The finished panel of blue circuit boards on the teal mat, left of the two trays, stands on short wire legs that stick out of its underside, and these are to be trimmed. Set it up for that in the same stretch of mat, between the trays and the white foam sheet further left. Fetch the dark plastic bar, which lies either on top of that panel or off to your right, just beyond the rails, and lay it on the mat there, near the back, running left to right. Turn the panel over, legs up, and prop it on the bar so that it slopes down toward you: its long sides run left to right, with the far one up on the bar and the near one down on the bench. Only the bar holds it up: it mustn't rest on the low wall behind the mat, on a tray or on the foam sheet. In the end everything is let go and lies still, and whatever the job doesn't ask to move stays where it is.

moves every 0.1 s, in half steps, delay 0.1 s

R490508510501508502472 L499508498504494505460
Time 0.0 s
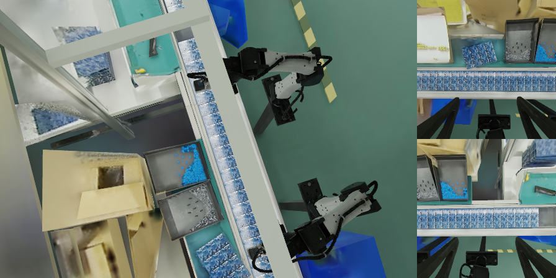C581 R505856353458590486471501596094 L545855222455588486469500595094

R481514521503516503472 L496516495508488509460
R462526539503530507485 L492528493515480519470
R446532554506542511500 L490524490519470531491
R451522547504538512500 L487506493515474531495
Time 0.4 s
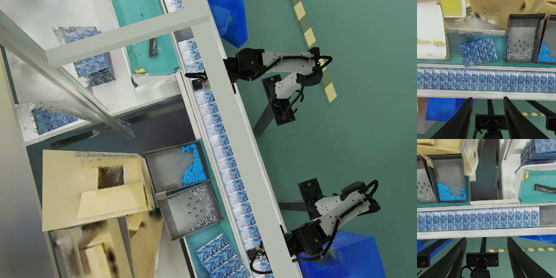C581 R503860355458590489477501597067 L546861221457589487464496593048

R445518552507542515500 L479500494514474537500
R436522557508546517500 L472504491517472540500
R446522551506540513500 L479504494515476534500
R443526556507542515500 L477502490516474536500
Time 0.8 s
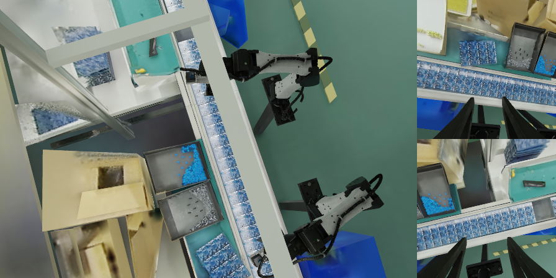C581 R497864361453589499495498600067 L546867220450586488452484586046

R439526562508546517500 L473502489517470540500
R447518553507540515500 L480500491515476534500
R443522556508544514500 L477500490516474536500
R438524563508548517500 L473500486517472540500
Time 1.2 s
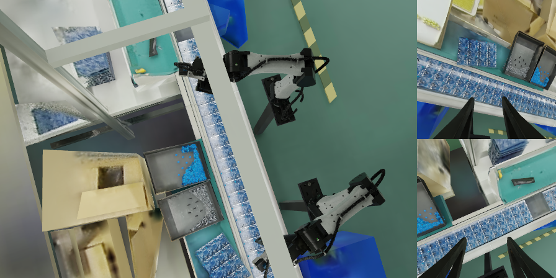C581 R490870368451587510512496599067 L545873219443581487443473577046

R451518555508540514500 L478498489515476534500
R449524561508544514500 L477500488516474536500
R445524565510548515500 L473496486517470540500
R453518556508542514500 L478496489513476536500
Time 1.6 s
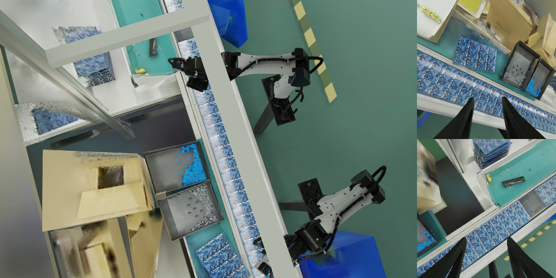C581 R483874374451585521530494595067 L543878218437576485436461566046

R449526561508546514500 L479496486514474537500
R447526565510550515500 L473494483515470541500
R457518558510542515500 L477492485512476537500
R453520563510546515500 L477494485514474537500
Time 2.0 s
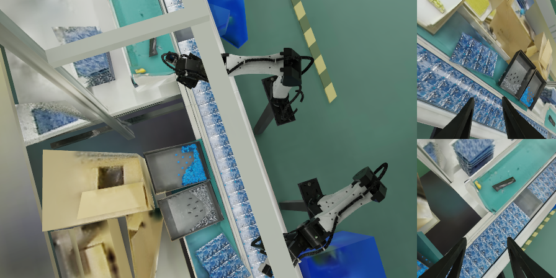C581 R476880381453583532547493588067 L542884217432571482432449553046

R449516567512550518500 L475492479514470540500
R455510559511542517500 L479488484510476535500
R448508563512546518500 L479492481512474537500
R441500568512550521500 L477490478513470541500
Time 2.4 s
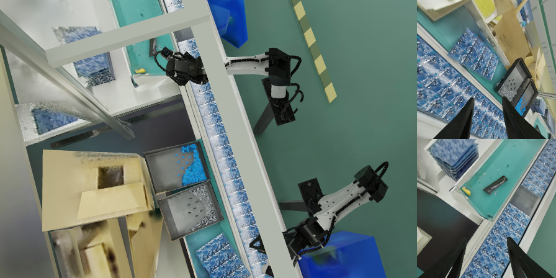C581 R471888387459581542562491578067 L541890216428566479432438539046

R448488560512542521500 L481488479509474537500
R449500564513546520500 L480492478512470537500
R453506569513550520500 L477488475510468541500
R457498558512542518500 L481486477506472533500
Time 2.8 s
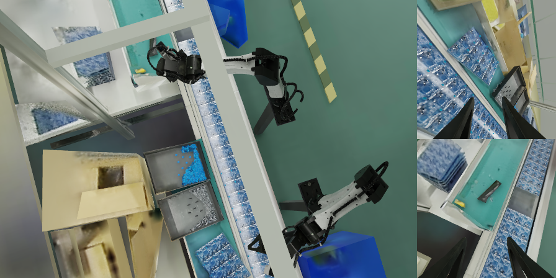C581 R464891394464578552576492565067 L540895214424560475435428523046

R456506564513546516500 L481488477508470535500
R457510568513550516500 L476486476509468539500
R465502559513542513500 L479490481508474535500
R475520561513542507500 L480500478512470534500
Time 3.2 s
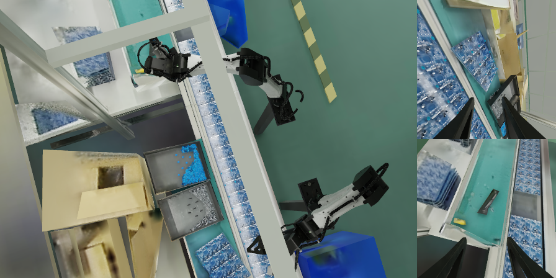C581 R454894401468573560587498549067 L539900213422554468441420509046

R482530563513544503500 L477498475513466538500
R483518552511536501500 L480492478508474532500
R492526550510532497500 L481494477510470535500
R499526547509530495500 L479490474510466541500
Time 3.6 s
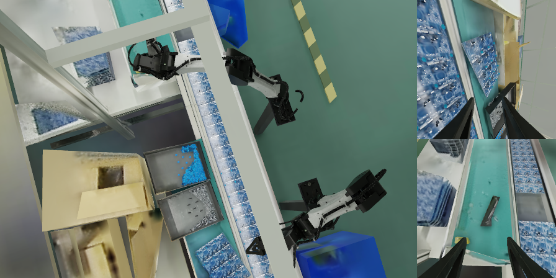C581 R447900407475571566594501535067 L539906211423551462448415493046

R496526547509528495500 L478508476511466540500
R496530547509526495500 L484516477510468538500
R501534543508522491500 L484500477502476534500
R504532540510520490500 L482482478497484531500
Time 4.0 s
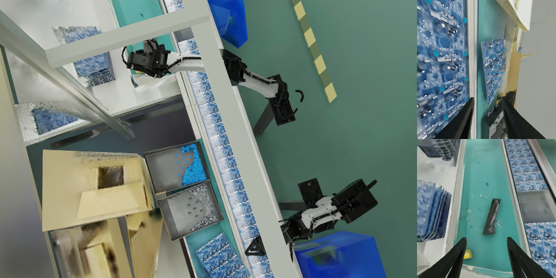C581 R443904412480570568597503525067 L538915210425549455456413478046

R509522531508516491500 L481464482491492528500
R514520530508514488500 L482466487490496523500
R513516528507514489500 L488478492491498518500
R510516528508514491500 L492490493494498512500
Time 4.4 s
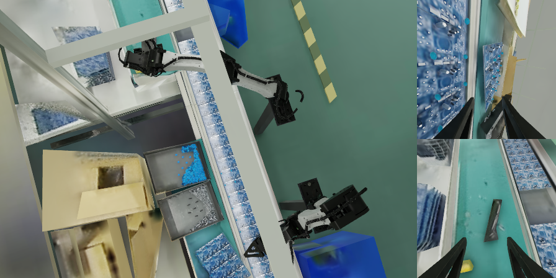C581 R441908415483570569598503520067 L537915208424543451464410477046

R514520527508514488500 L493490495495498509500
R523518522508512488500 L492490493494498512500
R523510520508510488500 L493494495495498509500
R527506517508508488500 L495500497495498509500
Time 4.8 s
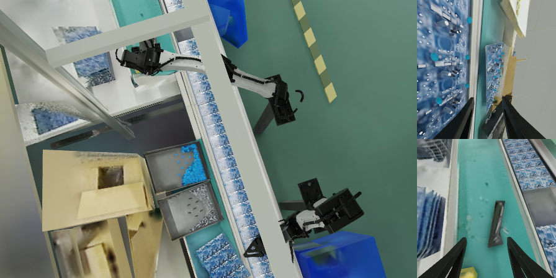C581 R439910416485570569598504517067 L536917208424542451464409477046

R525504516508508488500 L493492495495498509500
R524504517508508488500 L491484495494498512500
R524504517508508488500 L491478495494498512500
R521504516510506490500 L492480496495498509500
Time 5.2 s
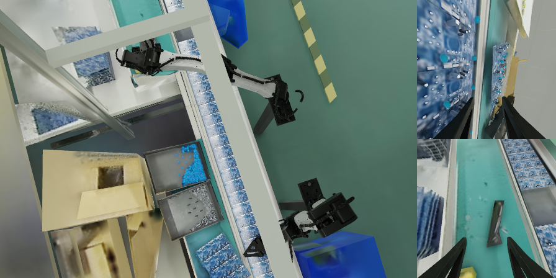C581 R439910416486571569598503517067 L536919208424542451465409477046

R521504516510506490500 L495482497496498508500
R521506516508506488500 L496486498496498508500
R524506517508506488500 L494486499496500508500
R523506515508506488500 L494486499497500505500
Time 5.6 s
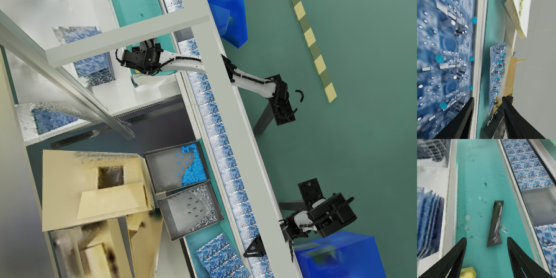C581 R439910416486570569599503517067 L536919208423541450466409478046

R521506516510506490500 L494486499497500505500
R523506515508506488500 L494486499497500505500
R523506515508506488500 L494486499497500505500
R523506515508506488500 L494486499497500505500
R523506515508506488500 L494486499497500505500
R521506516508506488500 L494486499497500505500
R521506516508506488500 L496486498497500505500
R521506516510506490500 L497488497497498505500
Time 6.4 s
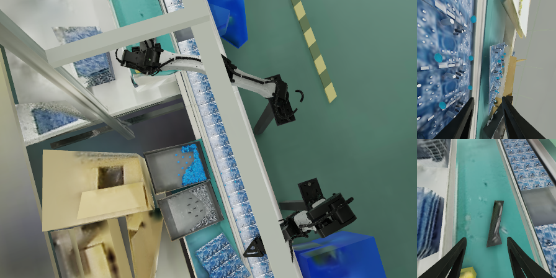C581 R439910416486570570599503517067 L536919208423540450466408478046

R521506516510506490500 L497490497
R521506516510506490500 L499494498
R523508515508506488500
R523508515508506488500
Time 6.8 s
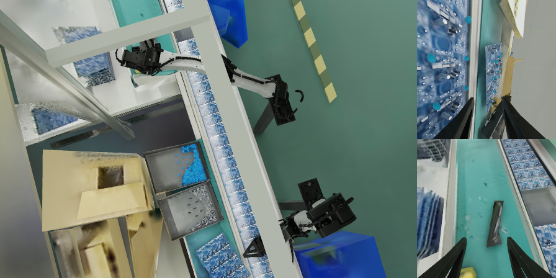C581 R439910417486570570599503517067 L536917208423538449468408479046

R521508514507506489500
R520508512505506491500
R519510511505504491500
R519510511505504491500
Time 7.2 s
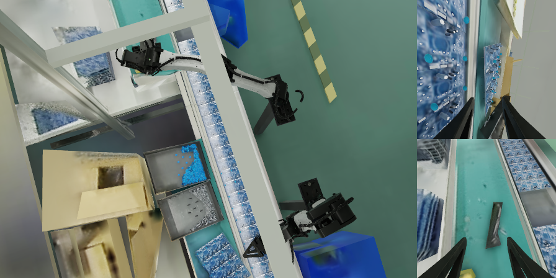C581 R440909417487569571599503516067 L536917207422537449469407480046

R519510511505504491500
R516504510504504492500
R516502510505504493500
R513500510505504493500
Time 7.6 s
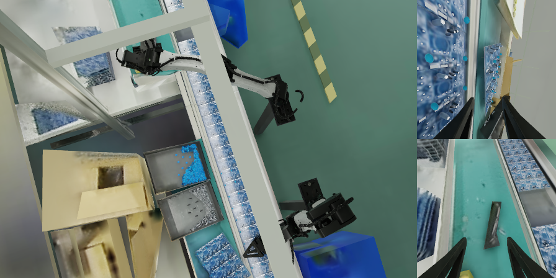C581 R440910417488569571599501516067 L536917208422537449469407479046

R512502508503504495500
R511500507503504495500
R509502505503504495500
R509500505503504495500
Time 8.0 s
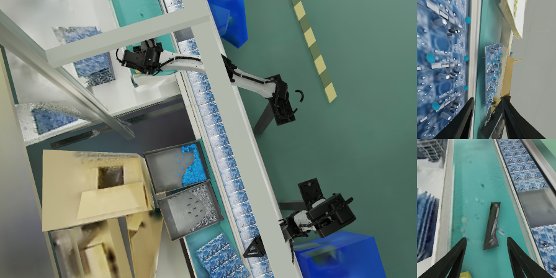C581 R441910418489569571599500516067 L536917208423538449469407479046

R508500507
R505500506
R505502506
R505502506
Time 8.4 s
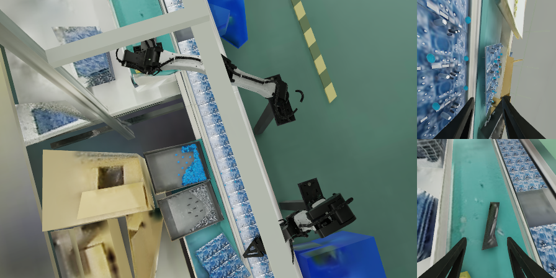C581 R441910418489569571599500515067 L536917208423538449469407479046

R507502505
R507502505
R508524514503504497500 L488500494
R510544522506508498500 L477500488
R512544521505508496500 L477496488
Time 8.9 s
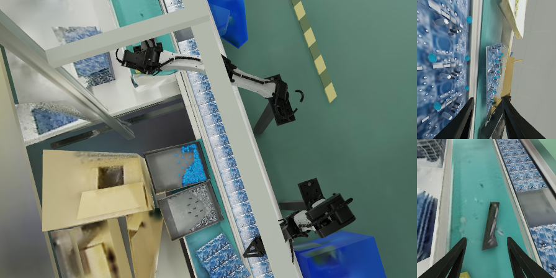C581 R442912418490569571599498515067 L536918208423539449468408479046

R506536523507508502500 L465486479
R499534521507506505500 L464484478
R501538517505506503500 L465488479
R496530514507504505500 L467488481
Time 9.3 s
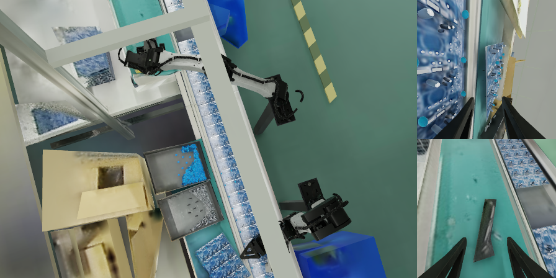C581 R444919420494569572599495513067 L532919206423539450467408479046

R493524511505504506500 L468488482
R496528508505504503500 L468492482
R498520507504504502500 L476496486
R498522507 L479498486
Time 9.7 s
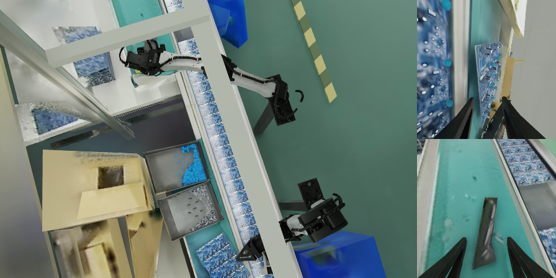C581 R444921421493569572599497512067 L529918204422538449469407479046

R501528507 L479496486500502500500
R501532507 L475494484
R502534506 L473494483
R502532506 L477498485
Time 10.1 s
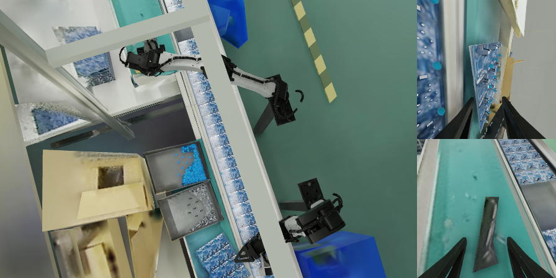C581 R443923421493568573599498512067 L527917203422537449469407480046

R502526506 L484500490
R502520506 L490502490
R502518506 L491500492
R503518507 L491500492
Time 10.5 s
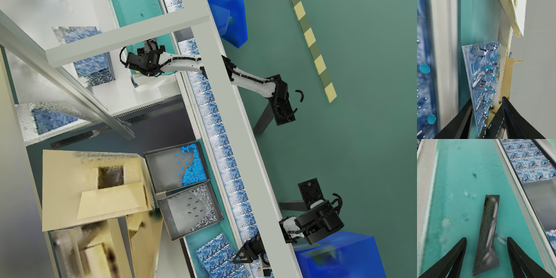C581 R443924421493568573599498512067 L525917202422537449469407480046

R505518506 L491500492
R505518506 L491500492
R505516506 L491500492
R502512506 L491500492
R502512506 L491500492
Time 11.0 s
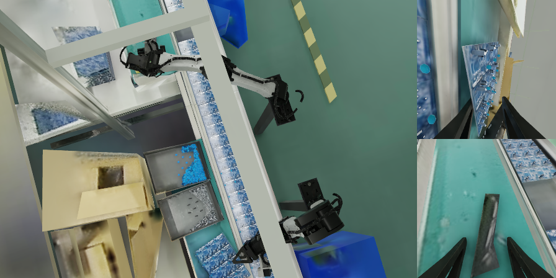C581 R443925421493569572599498512067 L525917202422537449469407480046

R502512506 L491500492
R502512506 L493500495
R502512506 L496500498
R502512506
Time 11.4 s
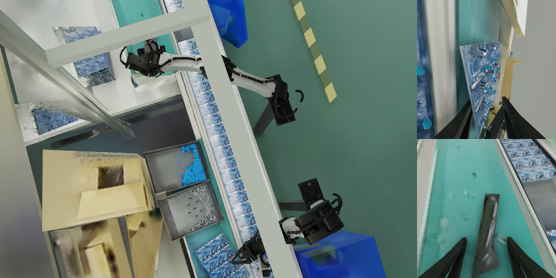C581 R443925421493569572599498512067 L524918202422538449468407479046

R502512506
R502512506
R502512506
R502512506
R502512506
R502510506
R501510504
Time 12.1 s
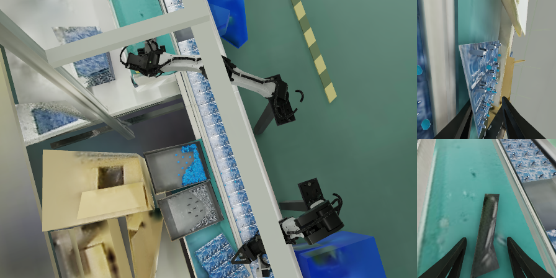C581 R443925421493568573599498511067 L524918202422538450468407479046

R501510504
R501510504
R502510506
R501510504
R501510504
R501508504
R501508504
R501510504
R501508504
R501508504 L499498498500498500495
R501508504 L499498498500498500495
R501508504 L499498498500498500495
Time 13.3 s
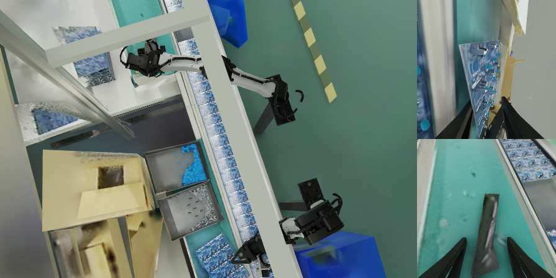C581 R443925421493568573599498511067 L524918202422538451468408480043

R501508504 L500498500500498500495
R501508504 L500498500500498500495
R500504503 L500498500501500502495
R500504503 L500496500501500502495
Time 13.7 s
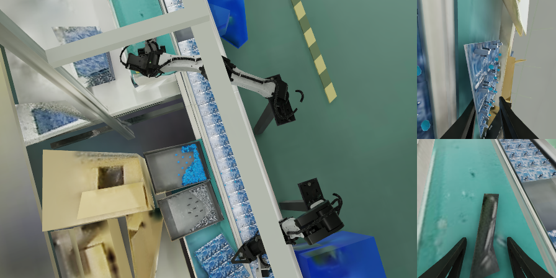C581 R444926422494567574599497511067 L524918202422539451467408479036

L500496500500500503495
L499496498500498503495
L499496498500498503495
R500504500 L499494498500498503495
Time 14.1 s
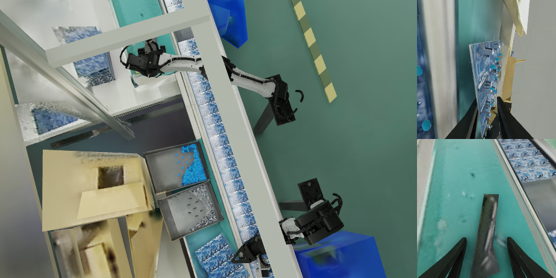C581 R444926422494567574599498510067 L524918202422539451467408479029

L499494498500498503495
L499494498500500503495
L499494498500500503495
L499494498500500503495
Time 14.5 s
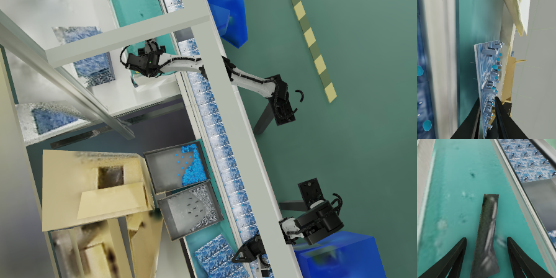C581 R444926422494567574599498510067 L524918202422539451467408479021

L499494498500498503495
L499494498500498503495
L499492498500498503495
L499494498500500503495
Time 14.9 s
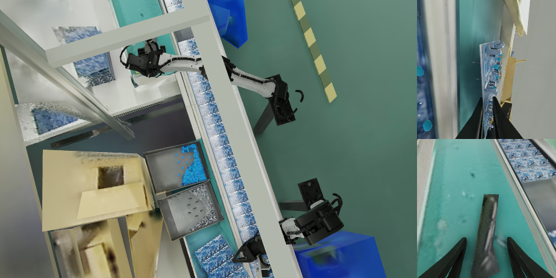C581 R444926422494567574599498510067 L524918202422539451467408479014

L497494500500500503495
L497494500500500503495
L499494498500498503495
L500494500500498503495
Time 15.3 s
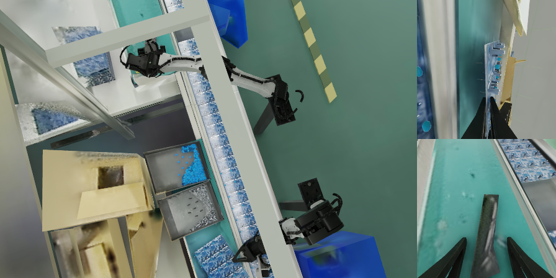C581 R443926422494567574599498510067 L524918202422538450468408480007

L504500502502498499495
L508514507506498495500
L512524508508500491500
L512524508508500491500
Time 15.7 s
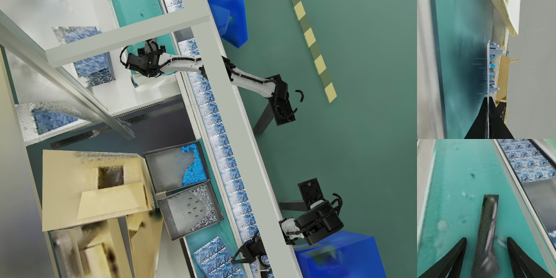C581 R443926422494567574599498510067 L522914201420533449472406483003

L512524508508500491500
L513524507508498491508
L513526507508498491500
L513524507508498491500
L513524507508498491500
L512524508508498491500
L512524508508498491500
L520524509508504491500
L529526510508508491500
L544526513508516491500
L558526518507522489500
L566526524507526489500
L561526528508526491500
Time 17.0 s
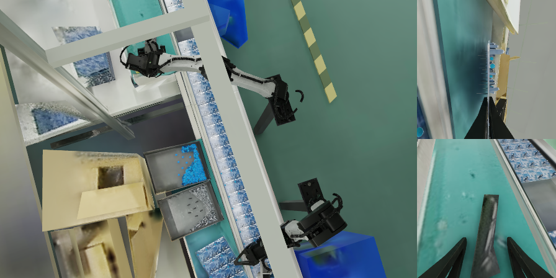C581 R443926422494567574599498510067 L526914199417533455471406485003

L549528532508524491500
L533528535508520491500
L530528537508518491500
L530528537510518490500
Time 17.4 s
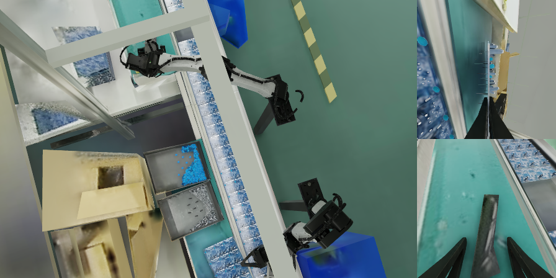C581 R443926422494567574599498510067 L532914199414533461470405488003

L533528538510520490500
L533530538510520490500
L534530539510520490500
L530530540510518490500
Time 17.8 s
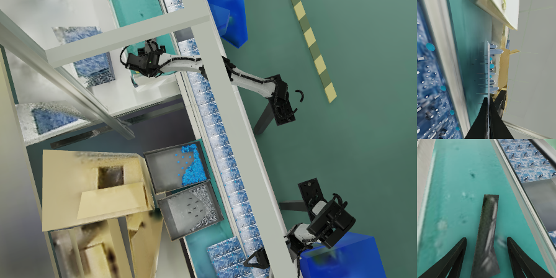C581 R443926422494567574599498510067 L534913199412533466469405489003

L524530540510514490500
L519530539508510491500
L516530539509510492500
L516530539509510492500
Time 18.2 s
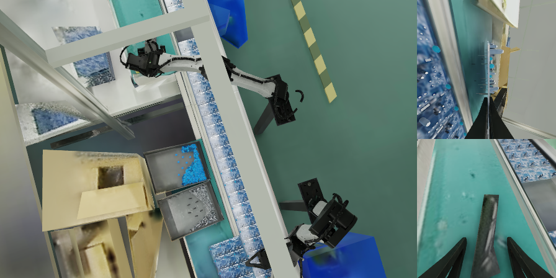C581 R443926422494567574599498510067 L536913199411533468469406490003

L514530537509510492500
L514530537509508492500
L514530537509508492500
L514530537509508492500
L514530537509508492500
L514530537509508492500
L514530537509508492500
L513530536509508492500
L513530536511508491500
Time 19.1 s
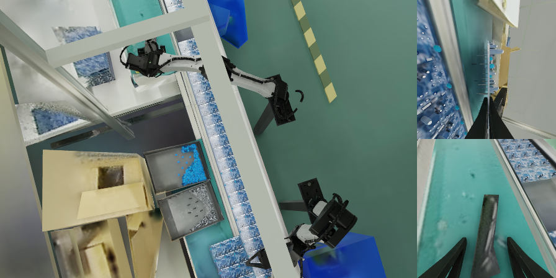C581 R443926422494567574599498510067 L536914199411533469469406490003

L511526532509508492500
L509524531509508492500
L509524531509508492500
L509524531509508492500
L509524531509508492500
L509524531509508492500
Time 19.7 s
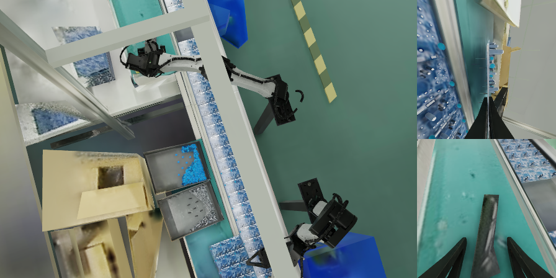C581 R443926422494567574599498510067 L537914200411533469468406490003

L507524528509508492500
L506522523508506494500
L504520517508506494500
L504518515506504495500
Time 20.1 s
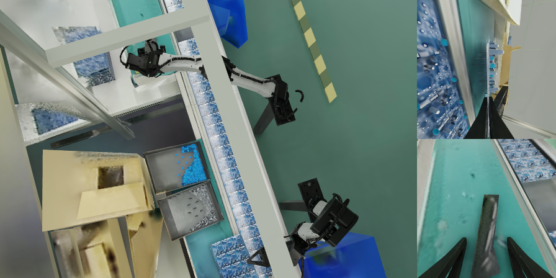C581 R443926422494567574599498510067 L537915201411534470468406490004

L504518515506504495500
L504518515506504495500
L504518515506504495500
L504518515506504495500
L503518513506504495500
L503518513506504495500
L503518513506504495500
L503518513506504495500
L503516513506504495500
L503516513506504495500
L503516513506504495500
L503516513506504495500
L503516513506504495500
L502514512505504496500
L502514512505504496500
L502512509505504496500
L502512509505504496500
L502512509505504496500
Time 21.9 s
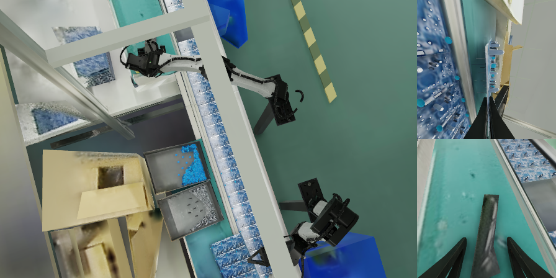C581 R443926422494567574599498510067 L538915202411535470467406489004

L501510507503502497508
L501510507
L499508506
L498504504
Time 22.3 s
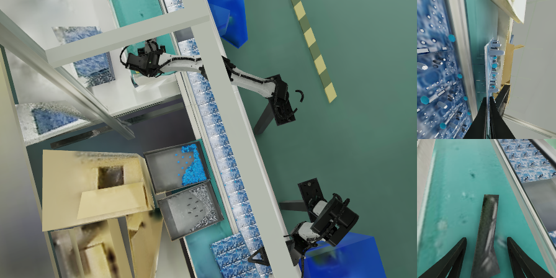C581 R443926422494567574599498510067 L538916202411536471466407489005

L497504503
L497504503
R500500500500500500494 L497504503502502499504
R500500500500500500494 L497504503
R500500500500500500488 L497504503
R506500501502500499488 L497504503
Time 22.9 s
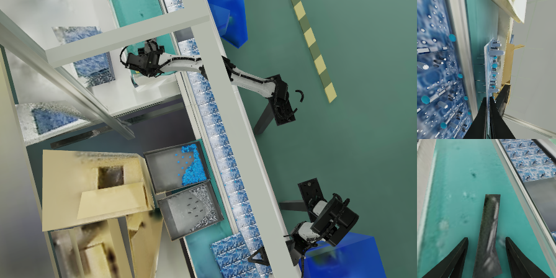C581 R443926422493567574599500510060 L538916202411536471466407489005

R507498502503500497488 L497504503
R510500502503500495488 L497504503
R511500501503500495488 L497504503
R511498501503500495488 L497504503
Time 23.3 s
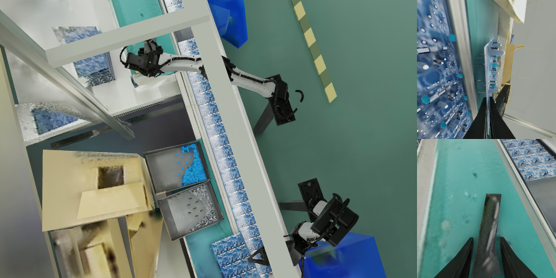C581 R442926422492568573599501510042 L538916202411536471466407489005

R511500501503500495488 L497504503
R511500501503500495488 L497502503
R511498501503500495488 L497504503
R511500501503500495494 L497502503
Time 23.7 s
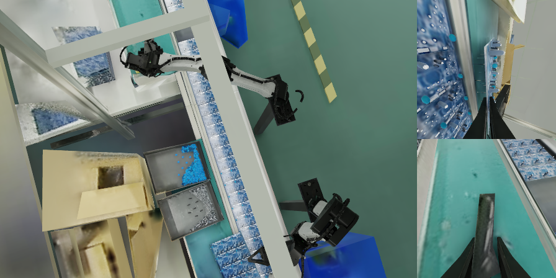C581 R442926422492567573599501510035 L538916202411536471466407489005

R510498500503500495494 L497502503
R511500501503500495494 L497502503
R511500501503500495504 L497502503
R510498500503500495500 L498502504502504499500
R511498501503500495500 L499502506502508499500
R512482498503500495500 L499502506502512499500
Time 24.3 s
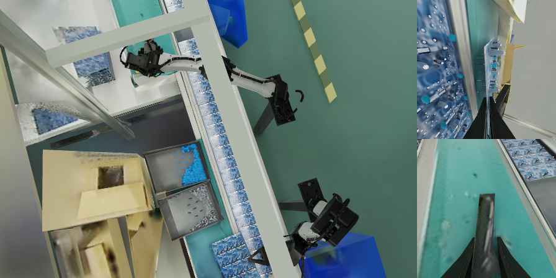C581 R442926422492567573599501510035 L538916202411536472466407489005

R512464496503500495500 L501504507502514499500
R515446490503498495500 L502504509502514499500
R518432488503498495500 L503506510502514499500
R520422484503496495500 L502506509502512499500
